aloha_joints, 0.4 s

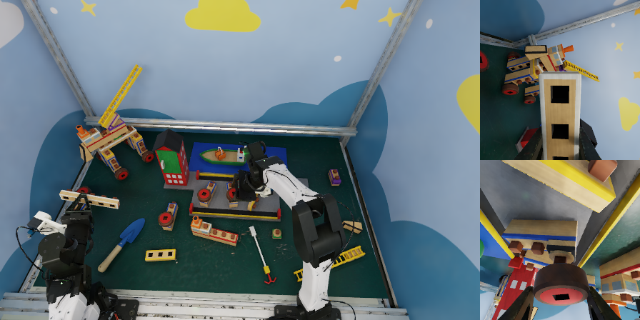R joints 24 110 85 -45 -25 111, 373 -69 99, 12 50 -86, -98 -7 -18, 51. L joints 20 21 7 16 8 -76, 258 376 216, 98 21 4, 2 -26 97, 31. Camera -115 -76 901, 62 -1 -78, 3 -100 3
[0.346, 0.367, 0.119, 0.286, 0.142, -1.323, 0.34, 0.420, 1.924, 1.490, -0.791, -0.432, 1.929, 0.55]

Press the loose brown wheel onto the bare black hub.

[0.346, 0.367, 0.119, 0.286, 0.142, -1.323, 0.00, 0.413, 1.939, 1.498, -0.784, -0.422, 1.935, 0.11]
